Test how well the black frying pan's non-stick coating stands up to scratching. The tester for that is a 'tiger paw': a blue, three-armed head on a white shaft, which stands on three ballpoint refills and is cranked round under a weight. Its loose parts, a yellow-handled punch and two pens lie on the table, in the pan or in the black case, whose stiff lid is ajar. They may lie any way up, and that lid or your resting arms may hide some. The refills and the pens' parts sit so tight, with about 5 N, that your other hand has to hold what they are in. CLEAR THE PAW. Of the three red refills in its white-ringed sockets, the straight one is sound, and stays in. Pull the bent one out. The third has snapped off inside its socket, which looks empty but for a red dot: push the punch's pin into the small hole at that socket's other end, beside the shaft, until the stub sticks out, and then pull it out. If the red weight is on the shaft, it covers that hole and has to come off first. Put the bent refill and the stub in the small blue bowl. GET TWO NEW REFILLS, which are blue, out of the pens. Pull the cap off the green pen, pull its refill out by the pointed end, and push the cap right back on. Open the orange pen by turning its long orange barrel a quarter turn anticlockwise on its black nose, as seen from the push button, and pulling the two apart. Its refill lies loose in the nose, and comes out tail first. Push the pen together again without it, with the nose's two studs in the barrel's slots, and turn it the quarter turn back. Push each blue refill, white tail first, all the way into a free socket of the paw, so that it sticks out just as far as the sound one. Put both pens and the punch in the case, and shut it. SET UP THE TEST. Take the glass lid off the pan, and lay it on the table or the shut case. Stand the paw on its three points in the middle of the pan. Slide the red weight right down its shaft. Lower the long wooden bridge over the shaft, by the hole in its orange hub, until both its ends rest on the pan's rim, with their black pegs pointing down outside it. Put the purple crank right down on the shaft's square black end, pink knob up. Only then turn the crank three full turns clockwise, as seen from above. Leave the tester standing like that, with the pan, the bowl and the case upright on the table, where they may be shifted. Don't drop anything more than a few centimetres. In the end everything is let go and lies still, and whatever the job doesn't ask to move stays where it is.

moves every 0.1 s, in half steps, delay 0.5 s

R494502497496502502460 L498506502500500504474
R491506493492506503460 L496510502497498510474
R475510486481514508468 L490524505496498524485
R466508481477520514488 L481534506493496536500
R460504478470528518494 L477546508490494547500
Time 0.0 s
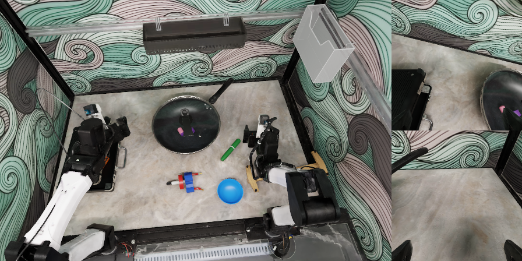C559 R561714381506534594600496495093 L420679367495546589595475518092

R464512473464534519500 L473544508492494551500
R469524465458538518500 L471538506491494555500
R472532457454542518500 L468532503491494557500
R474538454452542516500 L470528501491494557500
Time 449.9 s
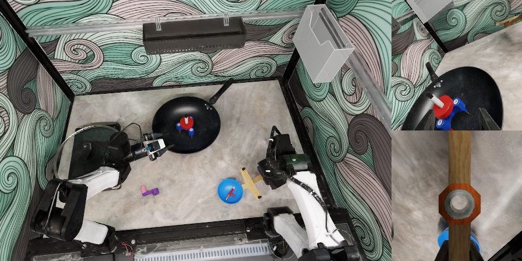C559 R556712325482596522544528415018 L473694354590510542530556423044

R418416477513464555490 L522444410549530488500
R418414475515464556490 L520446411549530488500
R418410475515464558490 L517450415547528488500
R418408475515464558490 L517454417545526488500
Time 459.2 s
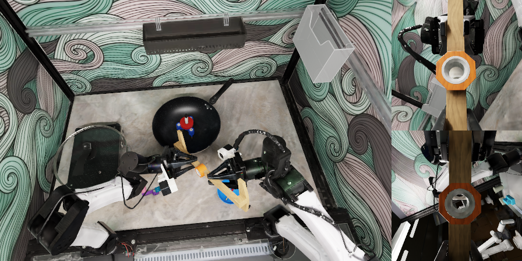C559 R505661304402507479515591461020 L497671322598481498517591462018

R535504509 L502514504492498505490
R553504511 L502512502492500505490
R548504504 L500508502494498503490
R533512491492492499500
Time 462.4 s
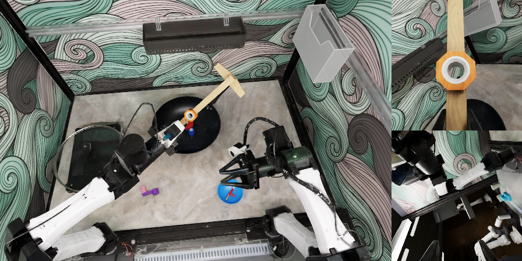C559 R514661306403507478516590460039 L486660351560510579570540441018

L488518549467462483490
L488522549465462485490
L486528549463460487490
L488536547463460487490
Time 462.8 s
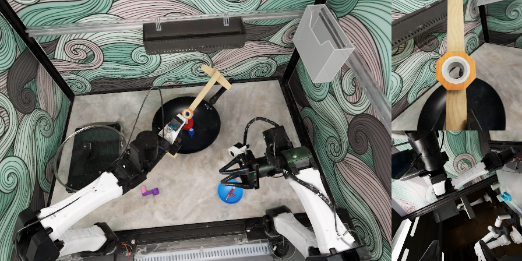C559 R514661306403507478516590460039 L483668357545525586581530449018

L482544549463458487490
L478556548461458489490
L478562548461458489490
L480570544463460491490
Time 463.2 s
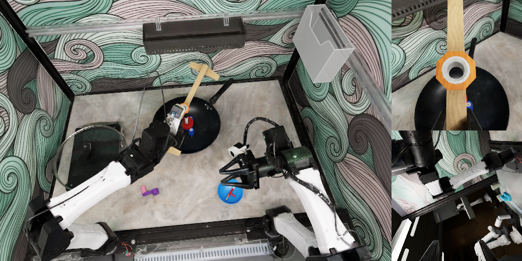C559 R514661306403507478516590460039 L482673365528541587591516463018

L483570539465462491490
L487558529473470492490
L490548525479474492490
L490538523483478492490
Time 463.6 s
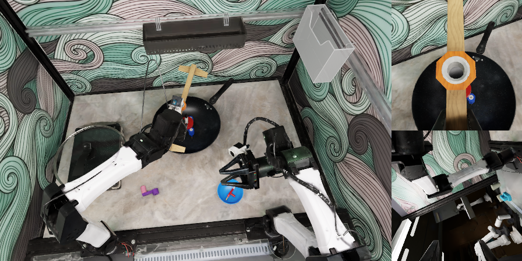C559 R514661306403507478516590460039 L479680371515555582597508477018

L496532526486482495490
L498530524488484495490
L498528520488488495490
L501524516490490495490
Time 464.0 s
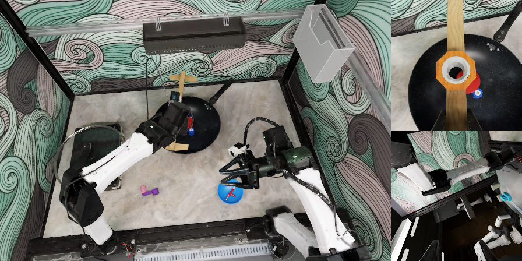C559 R514661306403507478516590460039 L477690376502568573600503494018

L502520518492490495490
L504520518492492495490
L506522519492492495490
L505522516492494495490
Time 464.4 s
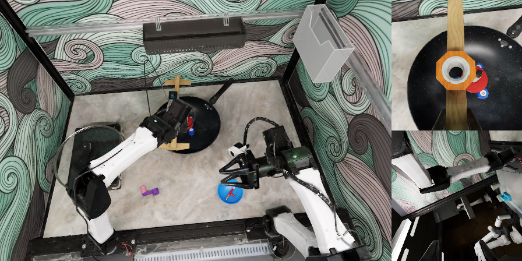C559 R514661306403507478516590460039 L475695378497573569600502501018

L505518514494496496490
L505514510496498496490
L507508511
L509508511
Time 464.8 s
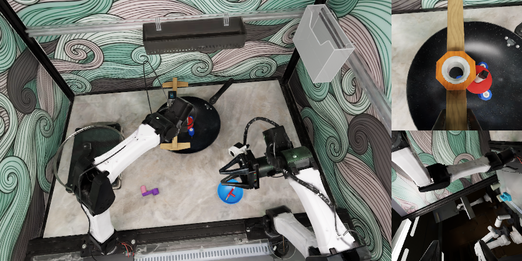C559 R514661306403507478516590460039 L475696379495574567600502505018

L509508511
L509508511
L507506511
L505504508
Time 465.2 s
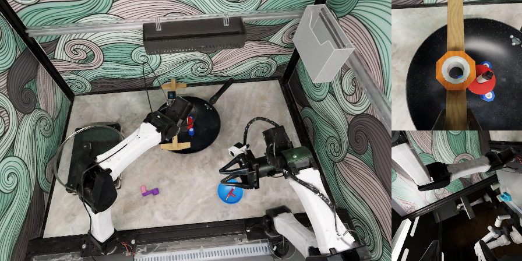C559 R514661306403507478516590460039 L474698379494576565600502507018

L504500504
L504498502
L502496502
L502496502
hold
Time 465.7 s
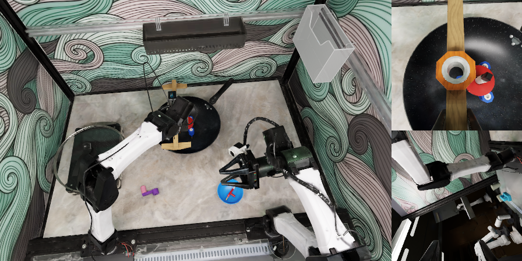C559 R514661306403507478516590460039 L475699380495576564600501507018

hold
L514494501
L524488502
L540490501
L541498495
L539506489496500506490
L521510488495500508490
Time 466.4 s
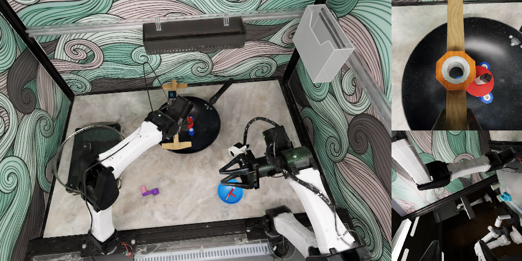C559 R514661306403507478516590460039 L475699381495576565600500507018

L507510489497498508490
L501510490497496508490
L501514492499496508490
L499518494499498508490
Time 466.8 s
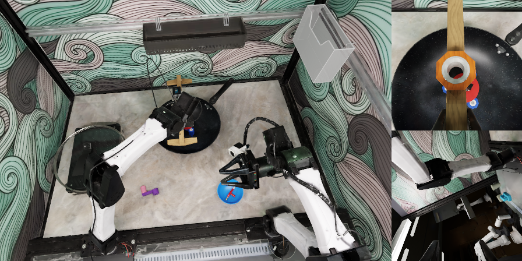C559 R514661306403507478516590460039 L483696383499575566600496506018

L495524492499498508490
L493522493499498508490
L493528493499498508490
L491530493499498508490
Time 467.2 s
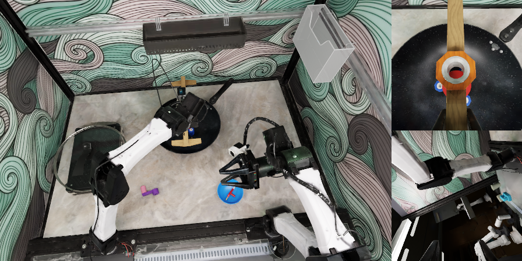C559 R514661306403507478516590460039 L486697383499576565600496506018

L491528493499498508490
L491522493499498508490
L492514495499498508490
L492512495499498508490
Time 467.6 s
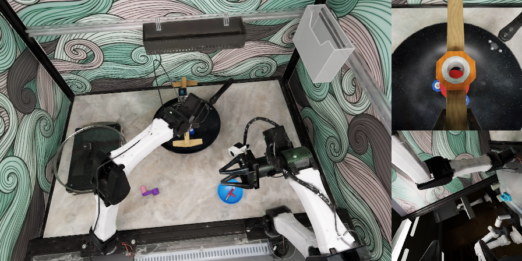C559 R514661306403507478516590460039 L486698382499576565600496506018

L493514493499498508490
L493514493499498508490
L493514493499498506490
L495512494
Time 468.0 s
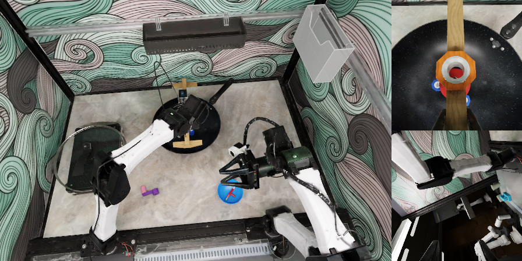C559 R514661306403507478516590460039 L486699382499576565600497506018

L496508496
hold
hold
hold
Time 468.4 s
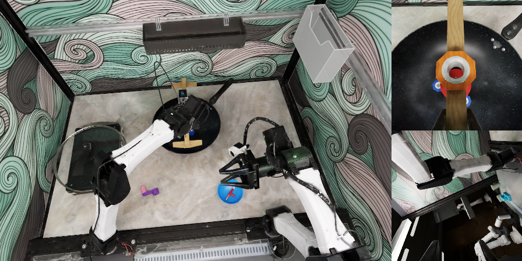C559 R514661306403507478516590460039 L486700382497576565600498507018

L500500498
L503500494
L504500494
L504496494
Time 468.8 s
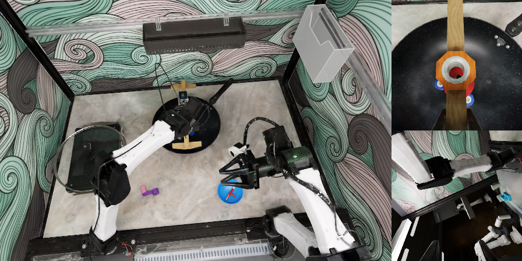C559 R514661306403507478516590460039 L485701382495576565600500507018

L502496498
hold
L500502500
L500506500
L500514500
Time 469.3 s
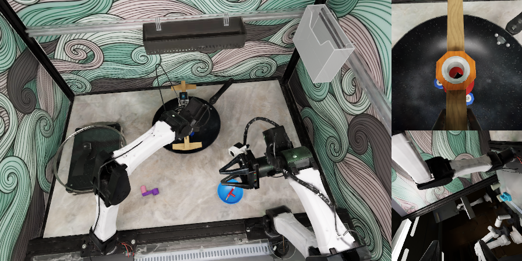C559 R514661306403507478516590460039 L486702381496576565600500507018

L500514502
L502516502
L504512504
L502518502
L500520502
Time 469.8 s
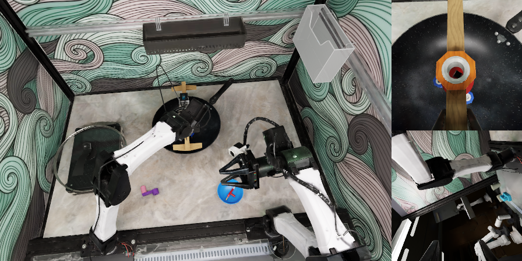C559 R514661306403507478516590460039 L485703381495576564600500507018

L500516502
L500512502
L498512504
L498516504
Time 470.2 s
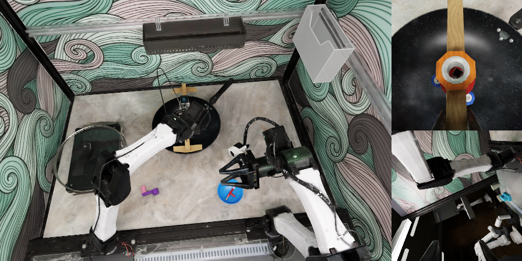C559 R514661306403507478516590460039 L486707381495576565600500507018

L498512504
L497512506
L497514506
L498512504
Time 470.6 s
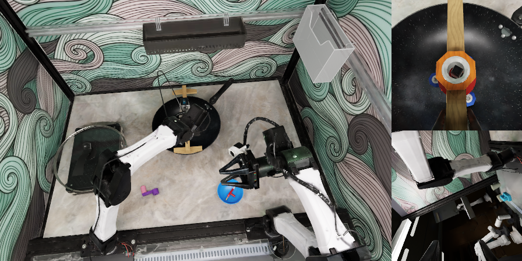C559 R514661306403507478516590460039 L486710381496576565600500507018

L498510504
L498508504
L498506504
L500506504
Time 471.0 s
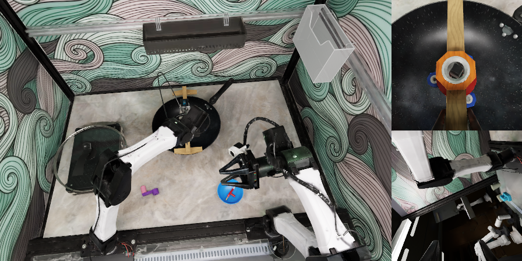C559 R514661306403507478516590460039 L486711381496576565600499507018

L500506502
L500504502
hold
hold
